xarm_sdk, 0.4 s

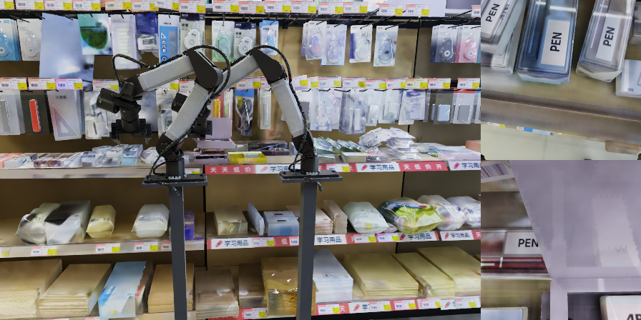R 253 149 91, 72 3 -70, -1 -100 -5, 9. L 150 385 107, 67 8 -74, 12 -99 1, 92. Camera -1194 157 329, 97 -12 -22, -12 -99 0
right.set_servo_cartesian([252.5, 149.1, 91.4, -175.9, -45.8, -3.3])
right.set_gripper_position(80)
left.set_servo_cartesian([150.3, 384.7, 106.6, 179.4, -42.2, 7.3])
left.set_gripper_position(837)

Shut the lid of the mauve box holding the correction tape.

right.set_servo_cartesian([250.8, 158.1, 83.5, -181.4, -45.4, 0.8])
right.set_gripper_position(0)
left.set_servo_cartesian([149.4, 404.7, 110.7, 178.9, -43.3, 9.2])
left.set_gripper_position(843)
